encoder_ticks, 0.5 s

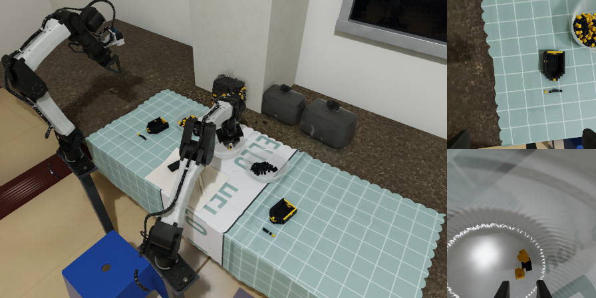R joints 24 149 137 -66 0 -38, 500 -90 29, 18 8 -98, 87 -48 12, 22. L joints 14 77 98 -84 7 11, 274 356 310, 46 -1 -89, 2 -100 2, 94. Camera -197 -759 921, 51 52 -69, 71 -70 0
2320,3745,3604,1295,2044,1615,22,2203,2929,3159,1092,2126,2170,94

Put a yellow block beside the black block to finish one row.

2321,3770,3602,1295,2045,1616,22,2203,2929,3159,1092,2126,2170,94
